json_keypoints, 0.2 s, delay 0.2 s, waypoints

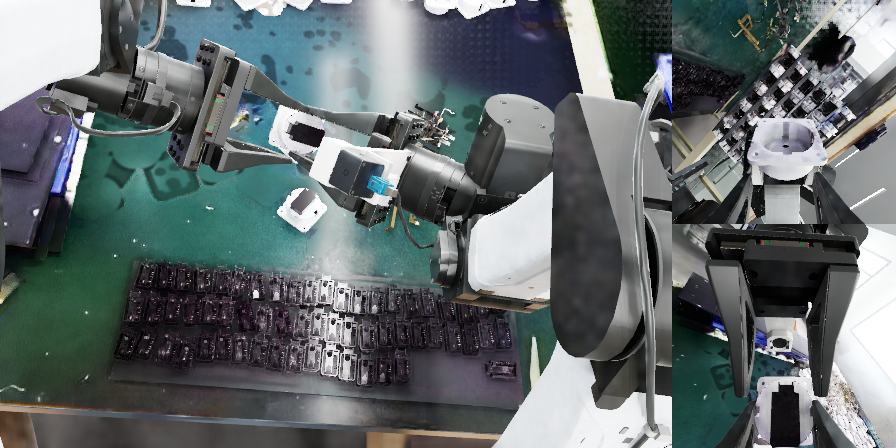R 366 -64 204, 53 84 -12, 66 -32 68, 41. L 358 -40 220, -1 -91 -41, 67 -31 67, 45. Camera -1 8 699, 48 -16 -86, -8 -99 13
{"right": {"points": [302.8, -165.0, 218.2, 346.0, -54.5, 183.1, 386.2, -73.8, 224.2]}, "left": {"points": [359.9, 69.2, 269.5, 380.3, -50.3, 241.8, 336.2, -29.9, 198.1]}}

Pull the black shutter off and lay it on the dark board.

{"right": {"points": [303.2, -165.2, 218.6, 348.2, -55.8, 185.4, 383.8, -72.5, 221.4]}, "left": {"points": [362.8, 69.6, 269.3, 383.0, -50.1, 241.6, 339.2, -28.9, 197.0]}}
